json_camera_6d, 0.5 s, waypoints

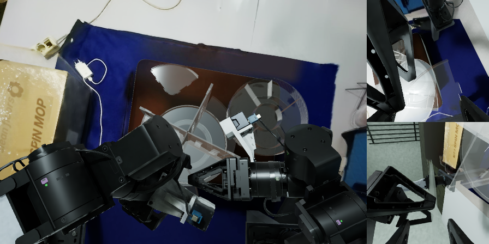R 28 102 475, -96 7 28, 28 23 93, 51. L -14 116 481, 49 29 82, -44 90 -5, 82. Camera 835, 0 -16 -99
{"right": {"position": [0.028, 0.102, 0.475], "rotation": [0.000, -0.970, 0.241, 0.285, 0.231, 0.930], "gripper": 0.051}, "left": {"position": [-0.014, 0.116, 0.481], "rotation": [0.752, 0.337, -0.566, -0.441, 0.896, -0.054], "gripper": 0.082}}

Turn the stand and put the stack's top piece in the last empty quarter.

{"right": {"position": [0.028, 0.101, 0.471], "rotation": [0.004, -0.976, 0.219, 0.279, 0.212, 0.937], "gripper": 0.050}, "left": {"position": [0.000, 0.110, 0.468], "rotation": [0.732, 0.347, -0.586, -0.434, 0.901, -0.008], "gripper": 0.076}}
